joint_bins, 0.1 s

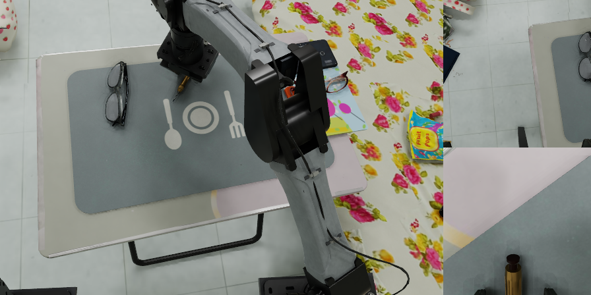R joints 28 144 127 -70 6 55, 448 -40 15, 9 -6 -99, -46 -89 1, 41. L joints 14 77 98 -83 7 10, 277 307 305, 48 -1 -88, 3 -100 3, 92. Camera -9 0 714, 38 -13 -92, -5 -99 12

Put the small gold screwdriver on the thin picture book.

128 128 128 128 128 128 9 128 128 128 128 128 128 255
